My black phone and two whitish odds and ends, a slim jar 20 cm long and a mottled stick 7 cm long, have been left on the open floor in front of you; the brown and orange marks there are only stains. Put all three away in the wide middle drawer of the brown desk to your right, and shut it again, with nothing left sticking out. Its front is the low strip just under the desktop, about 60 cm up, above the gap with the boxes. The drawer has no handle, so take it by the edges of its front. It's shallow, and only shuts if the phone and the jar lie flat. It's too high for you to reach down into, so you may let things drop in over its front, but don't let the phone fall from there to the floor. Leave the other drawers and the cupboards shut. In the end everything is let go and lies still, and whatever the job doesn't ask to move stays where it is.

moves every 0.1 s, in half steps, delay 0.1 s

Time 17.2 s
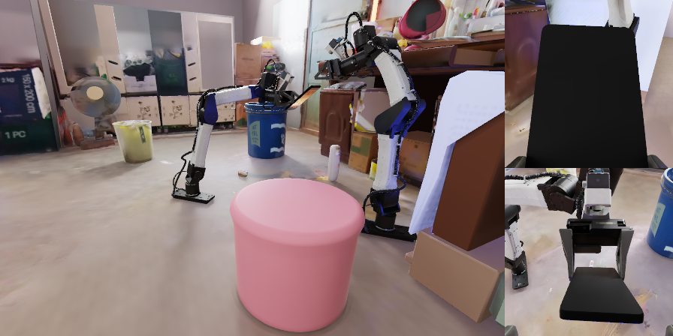C518 R568491522428534560565503576094 L552517536574509434433499425074

R496510509
R493518518
R485528529502502500500
R480520538508504501500
R480510538513504504500
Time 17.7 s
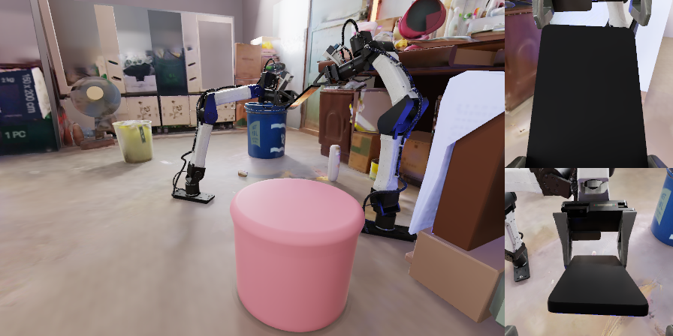C518 R568499523429539558565506576094 L552517536574508434433500425074

R478496534515504505500
R481490530515504505500
R482484526513504506500
R486486523513504506500
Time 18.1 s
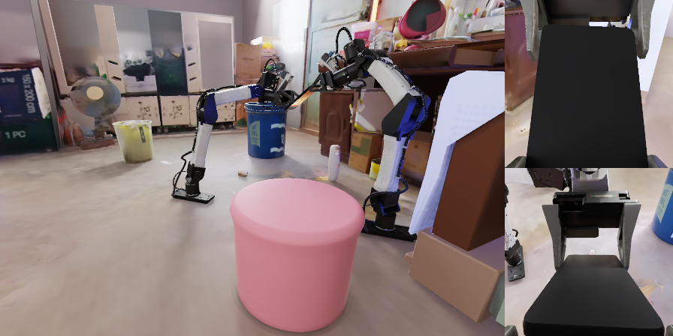C518 R565504527428539558564505576094 L552517536575509434434500425074

R487488519511504506500
R489488516509504504500
R488486514509504504500
R488486514507504505500
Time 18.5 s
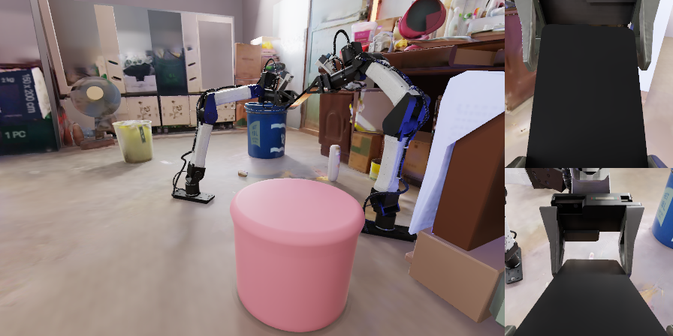C518 R563505529428538558564504577094 L552517536575509434434500425074

R491492516507504505500
R492490514505504505500
R496488511505506505500
R496482509507504505460
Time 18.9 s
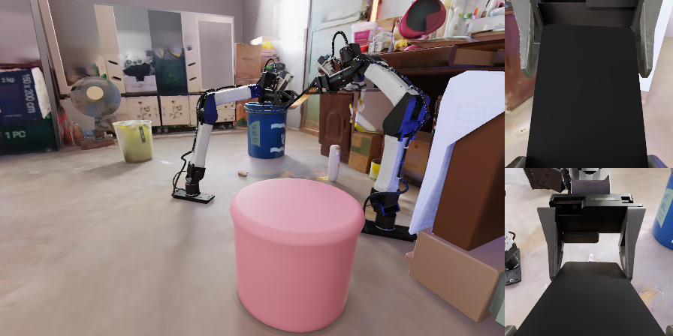C518 R562506530428538558564504577094 L552517536575509434434500425074

R497484507507504505460
R497484507505504503460
R497484507505504503460
R497484507505504503460
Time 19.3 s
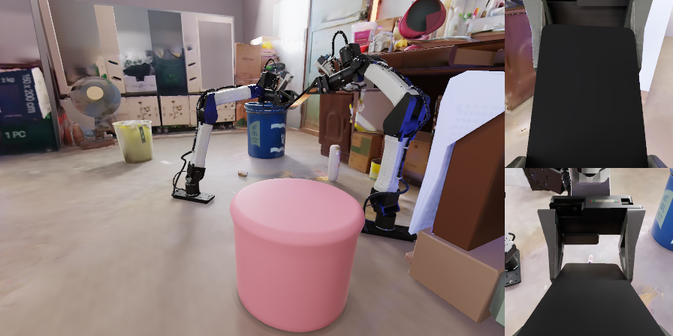C518 R562506530428537559564503576074 L552517536575509434434500425074

R499484508505504503460
R499486508505504503490
R499486508505502503490
R499486508505502503490
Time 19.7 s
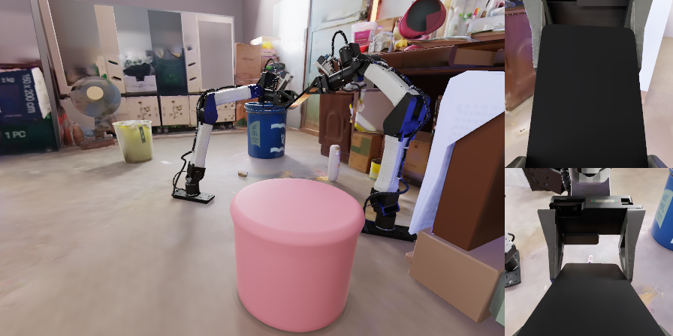C518 R561505530429537559565504576074 L552517536574509434433500425074

R501486508505502503490
R501486508505502503490
R501488508505502503490
R501488508
R501490508
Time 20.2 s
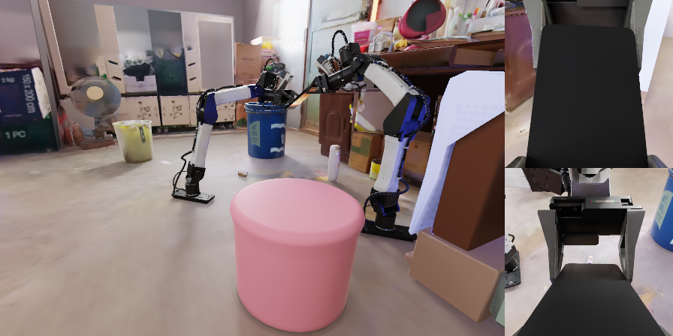C518 R561505530429537559565503576074 L552516536574508434433500425074

R499490506
R499490506
R499490504
R499492506
R499492504 L502504500
R499494504 L502504498
R499494504 L502506498
R498496502 L502508498
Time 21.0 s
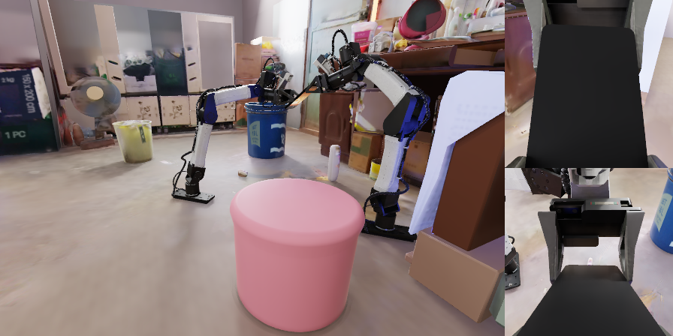C518 R561504530428536560565503576074 L552516537575508434434501425074

L504508497
L504510497
L504508497
L504510497500500502521
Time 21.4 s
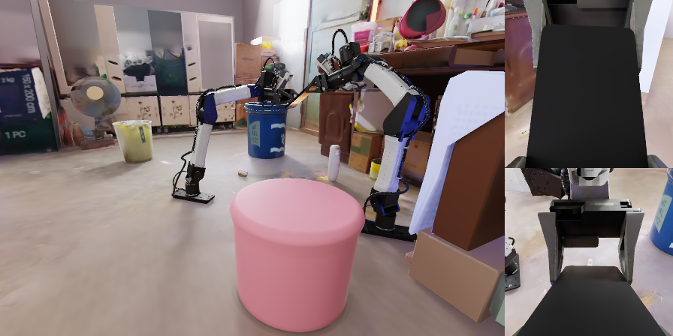C518 R561504530428535560565503576074 L552515537575508434434501425074

L504508497500500502521
L504510497500500502519
R499518486495494495490 L500508500
R501524482492492491490 L498508500
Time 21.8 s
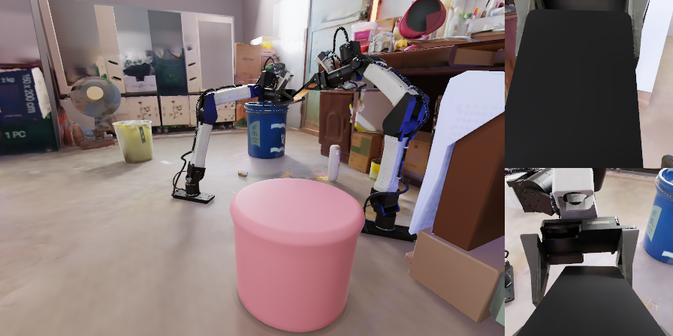C518 R561501533429530564568503574074 L552515536576508435435502424093

R501524482492492491490 L498508500
R504520479492494491490 L486508513
R510514476492494491490 L476506523
R523498467493496495490 L453510543497500507500
R534482461495496497490 L432512561497498507500
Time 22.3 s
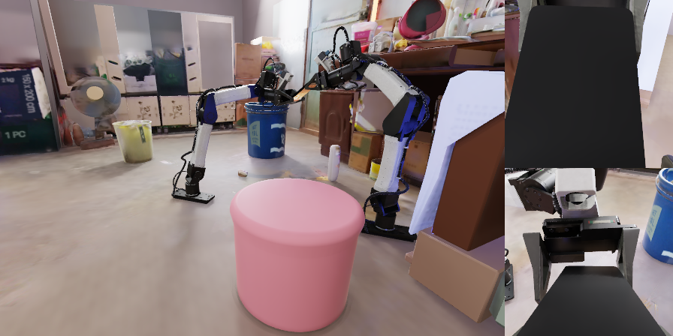C518 R562500532429530564568502574074 L552516538576509435435503424093

R552458450502500502490 L420536573502492510477
R566440439507502507490 L416558574506488513477
R583420430514508512490 L419596568514484522487
R598398415521514516490 L423626569519482529500
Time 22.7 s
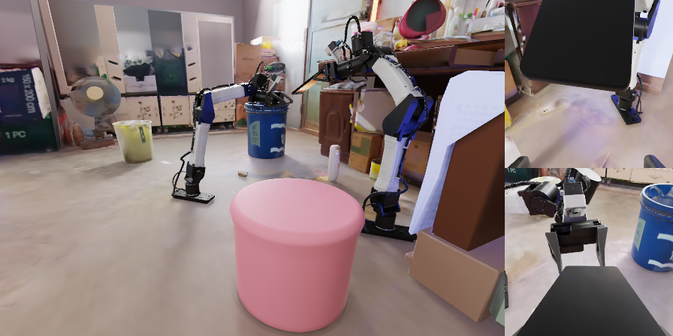C518 R571490530432523569571499570074 L542521551581514443442504419072

R606378400532520521490 L423650567529482537500
R607370393539524523490 L421662569536482544500
R605374396541530523490 L413664569541488549500
R604370410546536520490 L407668568542494553500
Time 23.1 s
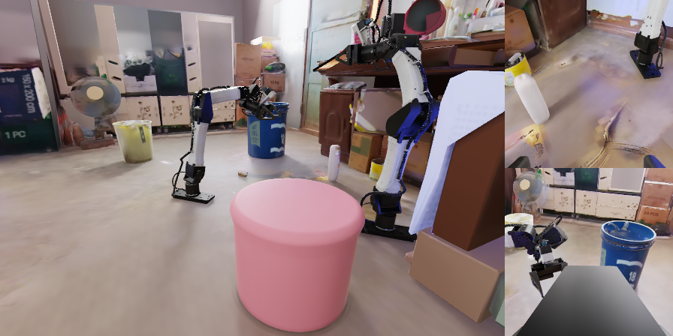C518 R591470519445502583583493555074 L531541563583535456450509414071

R604376424548544516490 L401668569541502558500
R606384432545548512490 L397672569537508560500
R614406445536554510490 L393676572532514563500
R620422454530558509490 L387680571524518567500
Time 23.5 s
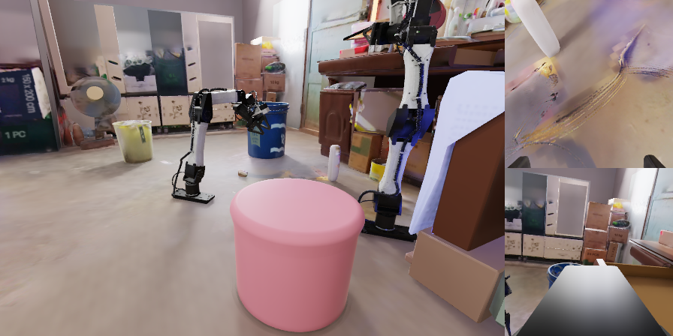C518 R613449507473474593596487524074 L518562575572563471449520417071

R633458474514556512490 L380676568518522568500
R650486487503554518490 L375668563514526567500
R659516490492548526490 L373660553507528562500
R669542500486540535490 L376656545502528557500
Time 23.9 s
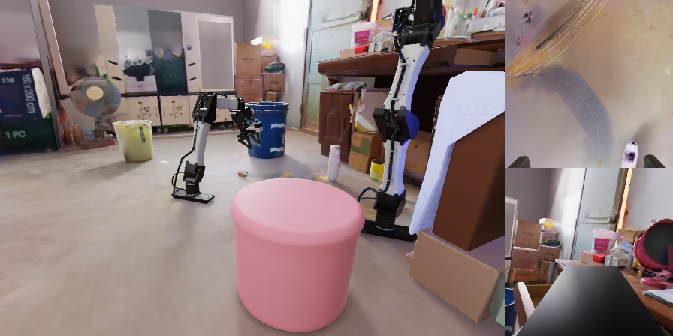C518 R634439498509461592597485484074 L502584589549584478437517425071

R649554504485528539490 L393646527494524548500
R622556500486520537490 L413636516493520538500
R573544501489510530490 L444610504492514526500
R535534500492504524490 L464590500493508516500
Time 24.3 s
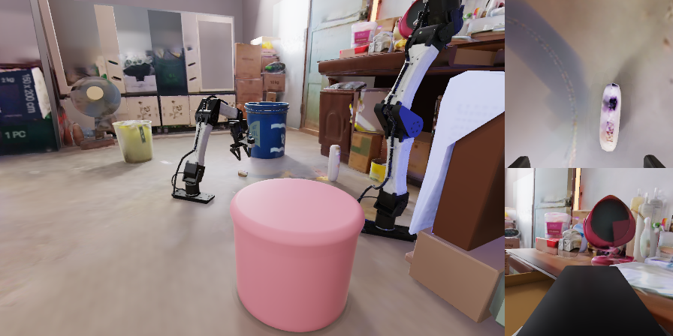C518 R658443498530468590594494466074 L488603595528593477426505433071

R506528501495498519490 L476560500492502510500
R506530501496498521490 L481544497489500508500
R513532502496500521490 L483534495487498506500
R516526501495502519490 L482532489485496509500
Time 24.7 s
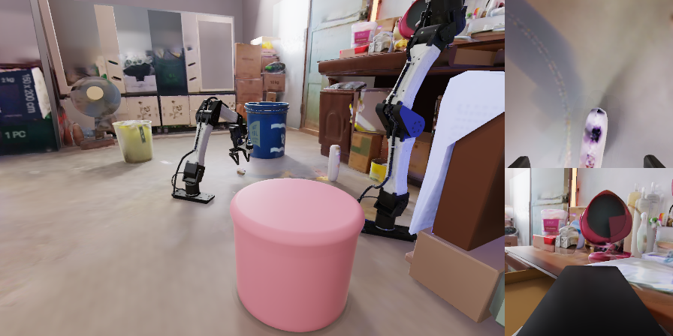C518 R658443498530469590594495467074 L486609596525595479424505436071

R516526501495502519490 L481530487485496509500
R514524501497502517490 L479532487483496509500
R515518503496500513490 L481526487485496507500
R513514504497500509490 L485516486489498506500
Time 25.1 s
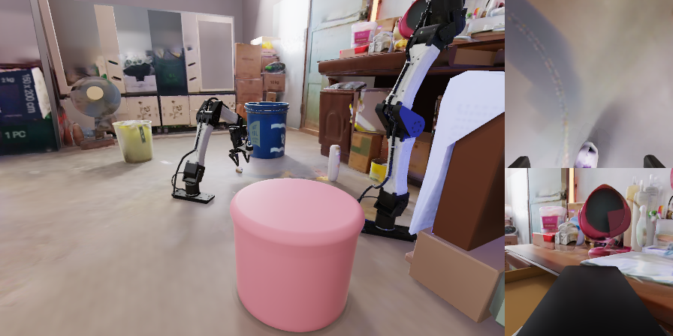C518 R659446498532472590594499466074 L485611596524594477424503435071

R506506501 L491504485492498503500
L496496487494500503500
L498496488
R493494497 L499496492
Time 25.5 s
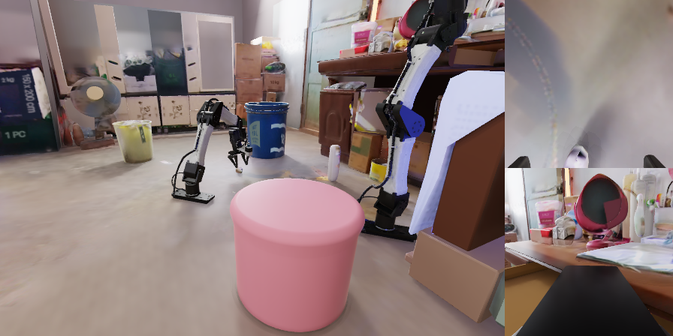C518 R661448498534475591594504466074 L484613595522594474425500434071

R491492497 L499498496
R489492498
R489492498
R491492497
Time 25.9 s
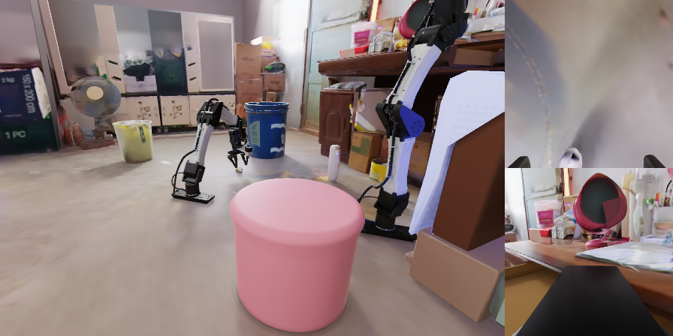C518 R662448498534475591594504466074 L483613594522594473425498434071

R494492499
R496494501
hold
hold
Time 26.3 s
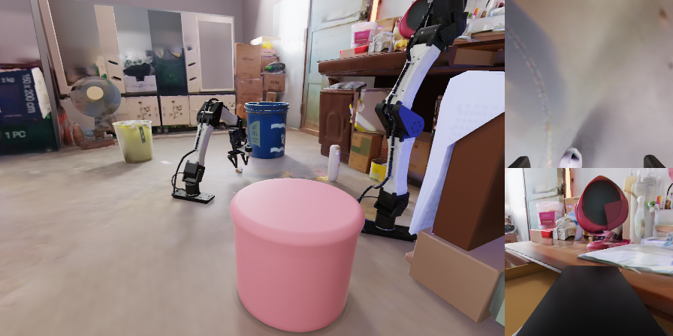C518 R660447498533474591594502466074 L483613594522594473425498434071

hold
R500498502500500500521
R500498502500500500521
R504500501500502500519
R517514503497502507500
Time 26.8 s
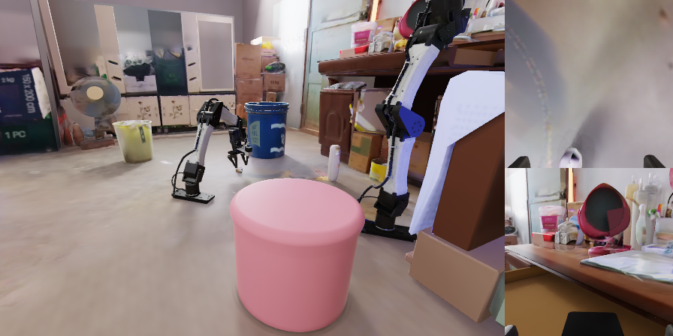C518 R658445497532471590594499466093 L483613594522594473425498434071

R523520506496502511500
R521520506496502511500
R492512514499492508500 L505496503502490502500
R461506519501486504500 L505492507505478503500
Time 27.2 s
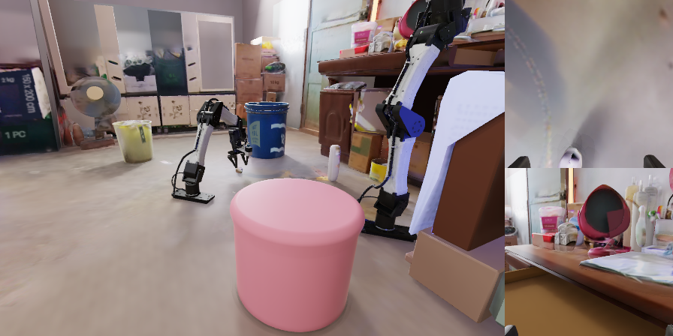C518 R659445498532471590594499466094 L483613594522594473425498434071

R402494522504468501500 L508486513507456507500
R348478515509458494500 L513480518512438510500
R314474497512448498500 L516472523516424511500
R306478482513442506500 L521462529522416510500
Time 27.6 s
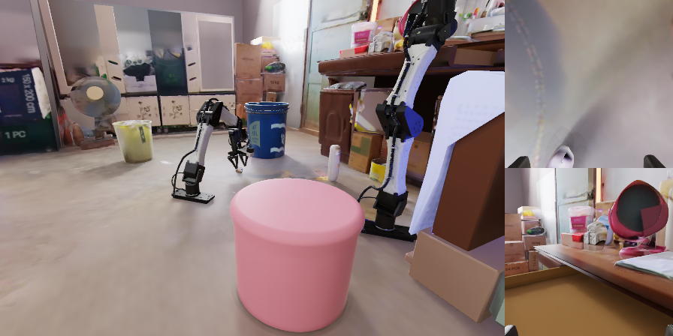C518 R645445504514471595599501486094 L483614594520595475439492421071

R333494473508442521500 L522462531524410510500
R360512477498442535500 L518468531524406510500
R403542501478452547500 L516474532522402508500
R430568531461458554500 L514476532524402508500
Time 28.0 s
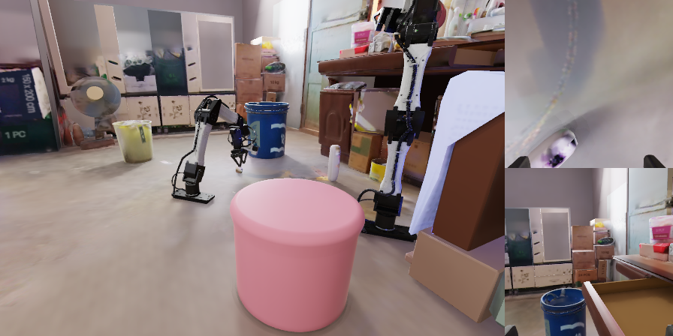C518 R613442500478464591597506526094 L484611595518598489475494403071

R449602564441474553500 L512476534525400506500
R458628593426484550500 L512474532527402505500
R458652607416498540500 L510474533531400503500
R460664615412508532500 L510476533533400500500
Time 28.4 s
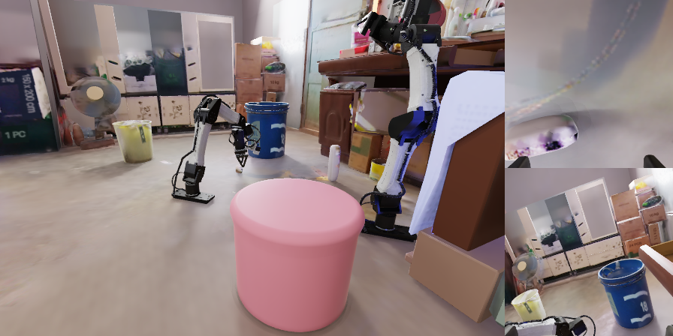C518 R600454507462480591583535542094 L485611595510599501519499402071

R457676611412516522500 L508476533536400498500
R458678603415522513500 L508474535538402495500
R461682597420530506500 L506474535541402493500
R468674581427536501500 L506472535545402490500
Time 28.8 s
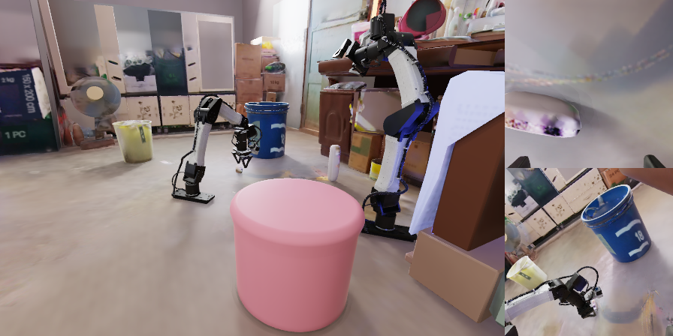C518 R589481527465519592580557518094 L485612595501599512559509420071

R479674573430544496500 L506472535547402488500
R487672574434548494500 L506470535550402485500
R497676576437556491500 L507470537554404482500
R507674574443560490500 L504470534555404480500
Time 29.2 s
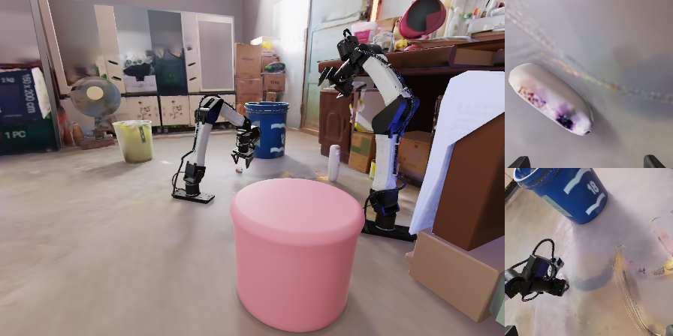C518 R583509541483553583583554483094 L485613596490597524586520454071

R525666571452566490500 L504468534557406476500
R537660569458570491500 L504468534560408473500
R553658570462574493500 L504468534560412471500
R566658571466576494500 L506466533561416469500
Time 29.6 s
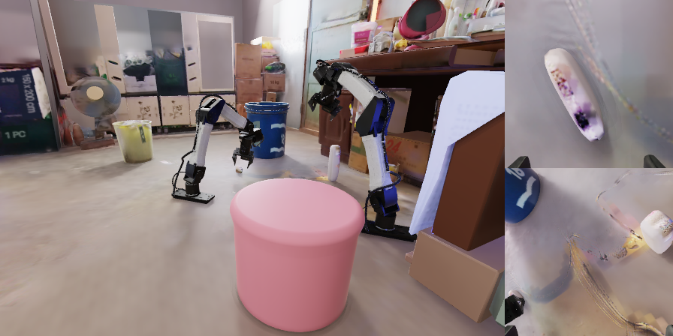C518 R584536554509574567575539447094 L485613596481592535598522497071

R585646568475578496500 L508466533555428470500
R594632560482578499500 L508468531550442473500
R584598540488564500500 L507468527541460478500
R570578528492554499500 L507472525532474484500
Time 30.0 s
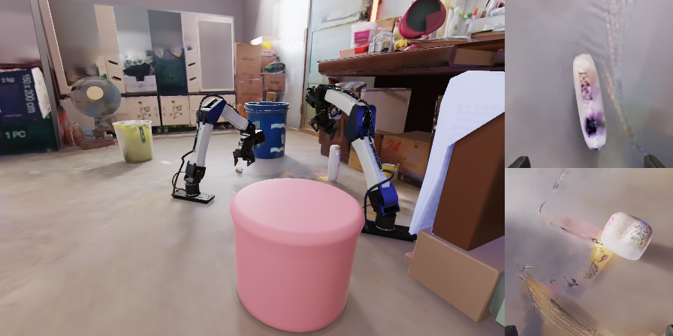C518 R594562567531582548551528419094 L485613598475586544595512530071

R546542508494534499500 L508472523526486487500
R528516495498520498500 L510472523523490490500
R518502487495512497500 L510472521521494492500
R516500485495508495500 L510472521521496492500
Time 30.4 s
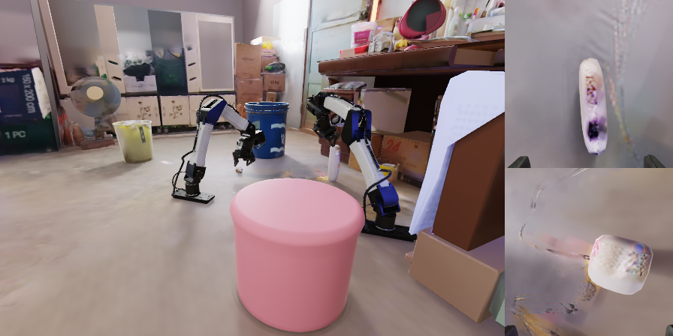C518 R600569571537583542537528412094 L484613599474585546592508537071

R516500485495506495500 L509474519519496493500
R516506485493506493500 L508478513513498494500
R514506485493504495500 L506486509508500497500
R510506488493504495500 L503496504
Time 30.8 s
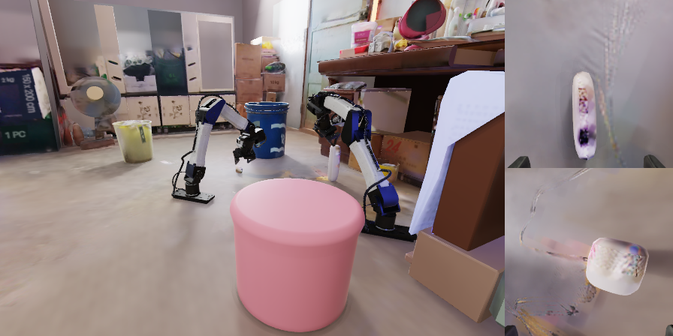C518 R600568570538583541536528411094 L486609601476582552592502539071

R507504495
R506504499
R502504500
hold
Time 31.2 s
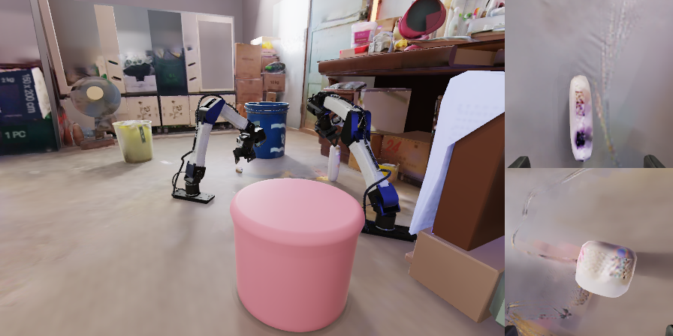C518 R601569569540583539535525410094 L486609602476581553592501539071

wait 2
R509514503498506502500 L494512499498498500500
R517526505499514504500 L488524500498496500500
R529544505495524507500 L481544506498494500500
R536562506493532507500 L478560512500492500500
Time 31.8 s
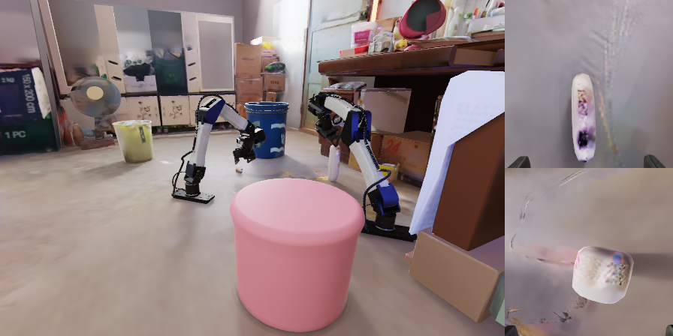C518 R604570569541583537531525408094 L485610601476581553592502539071

R531566505491528508500 L483568519500492498500
R524564500489522506500 L486574523500494498500
R516554497487512504500 L492572522
R508550497487504504500 L495568515
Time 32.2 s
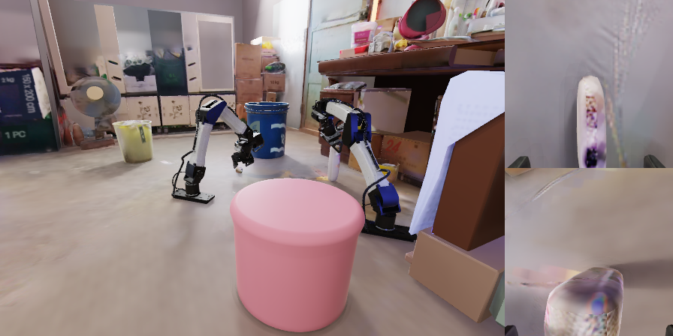C518 R610578569545585528517522404094 L483617603476581553591500542071

R503544495487500504500 L496554511
R499536494489500504500 L496546509
R494524499493498505500 L493540505495498505500
R492522499495498505500 L491536504493498505500
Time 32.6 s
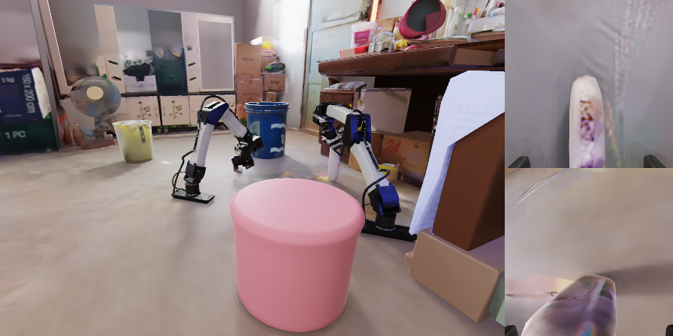C518 R613582569547586522515517403094 L484621604477581554591498542071

R490518500495498507460 L488534502493498505460
R490514500495498507460 L490530502493498505460
R490514500497498507460 L490530502493498505460
R490512500497498507460 L488530502493498505468
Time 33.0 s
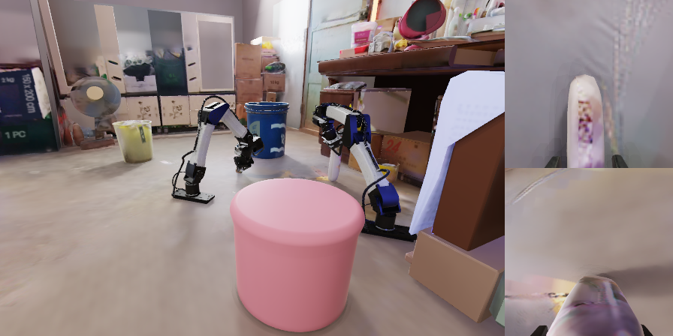C518 R613584569547586521515516402052 L483622604476581554591499542028

R491508497497498507460 L492524501494500503477
R491506497497498507460 L492522501494500503481
R491506497497498505460 L492522501494500503481
R491506497 L492522501494500503481
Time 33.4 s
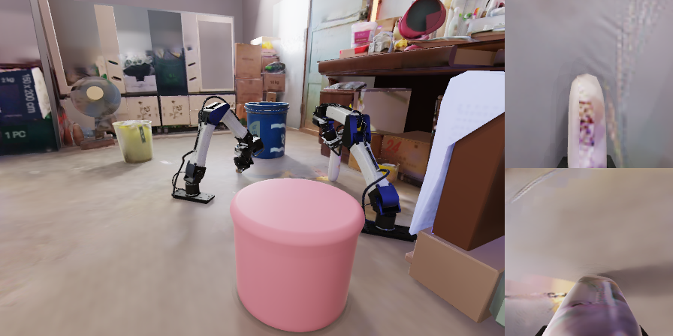C518 R613584569546586521515516402049 L483623604476581554591499542020

R494490491501498504490 L492502501
R495476485 L494482501
R498448464507498503490 L494442501
R502418445512500500490 L496400503
R505398426516500497490 L502378500
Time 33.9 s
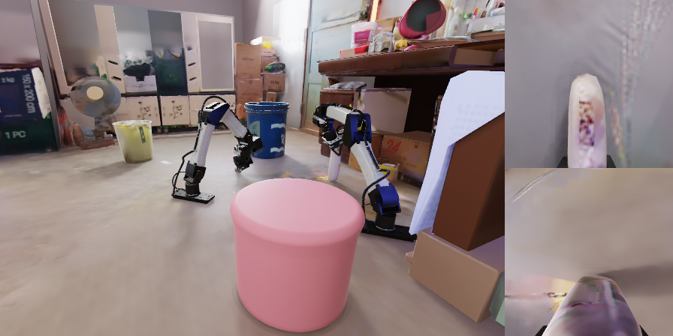C518 R613584567545587521515516402049 L482621605474581552590501543020

R511380425521502492490 L501370494
R510392452525502491490 L494398489
R508414474525502489490 L491434485
R510440488518502489490 L489462484
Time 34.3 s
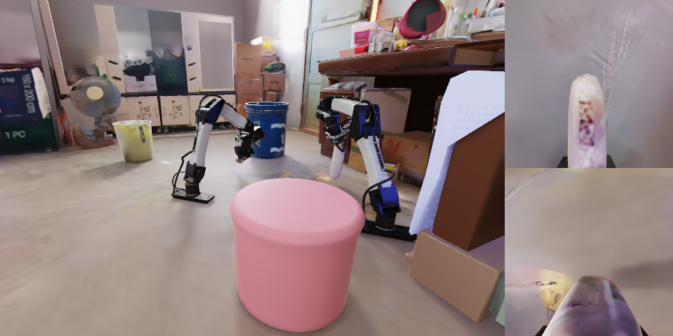C518 R613575558543587522515517403049 L484607606474581553590500543019

R513454494514502487490 L492470487
R512452498516502489490 L496468491
R512450498516502489490 L499468492
R512452498516502489490 L501468496
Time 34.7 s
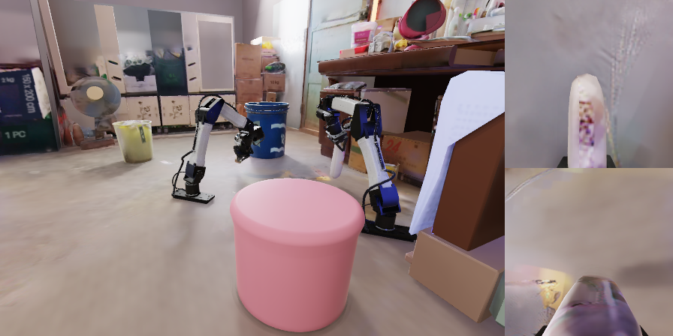C518 R612574557543587523515518403049 L482607605472582551590504543019

R512456500514502489490 L504472499503500495490
R510470500511502492490 L506484501
R509486503505502495490 L504498499
R505498505 L502506498
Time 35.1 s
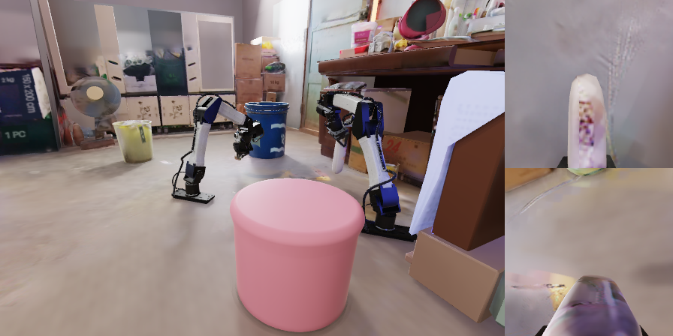C518 R614569556547584528515523404049 L482602605474581552590501543019

R501502504 L504506497
R499502504 L504504499
R499502504 L502504500
R499502504 L500504500
R499502504 L500504500
R499504504 L502504500
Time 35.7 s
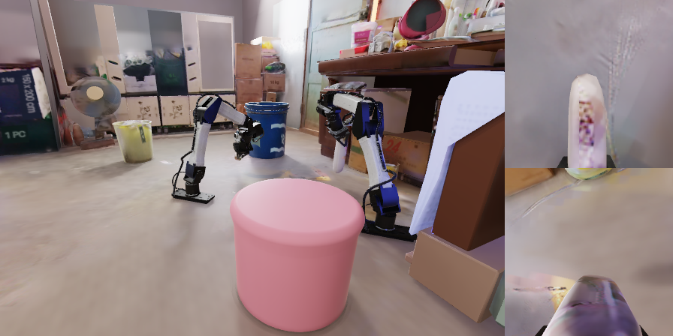C518 R614568556548583528515524404049 L482603605474581552590501543019

R498506502 L500504500
R500508502 L500504500
R500508502 L500504500
R498508500
R500508502
R500508502
R498508500
R498508500
R489482496501490496490 L520486496499510496490
R480458489504480491490 L541468493499522492490
R461410475516462485490 L578432480499544484490
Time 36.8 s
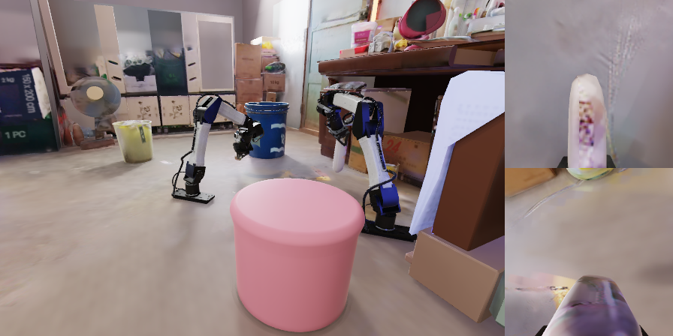C518 R614567557548583529516524404049 L483603604475582552591501542019

R447362463525444479490 L610394468500562478490
R442314448538434477490 L629364450503578473490
R447290443546430475490 L633348437505586471490
R455292443551432477490 L624352421505592473490
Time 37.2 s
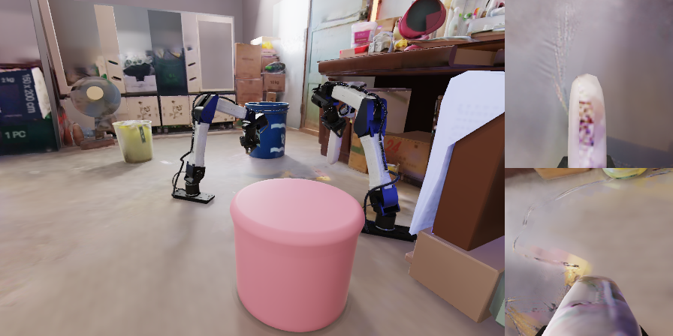C518 R603552552542577548542530414049 L499590600499583555598490517019

R456304449553434476490 L616362410506596477490
R459304453557438478490 L608368401508598476490
R459294453564440482490 L603368394510598476490
R472280448572444485490 L597366387511600474490
